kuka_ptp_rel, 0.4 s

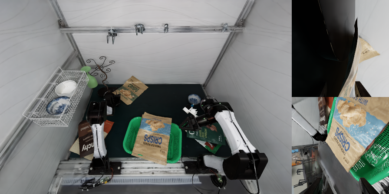R joints -1 71 68 -94 -55 -18, 163 -167 250, -7 82 -57, 21 -55 -81, 50. L joints 3 136 70 45 17 -81, 583 291 26, 91 -24 -34, 32 -14 94, 38. Camera -132 50 885, 64 -1 -77, -1 -100 0

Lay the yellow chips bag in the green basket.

R: GRIP(51.3)
L: PTP_REL {A1 -0.47, A2 -3.32, A3 -4.20, A4 6.43, A5 0.00, A6 8.47}
L: GRIP(23.5)
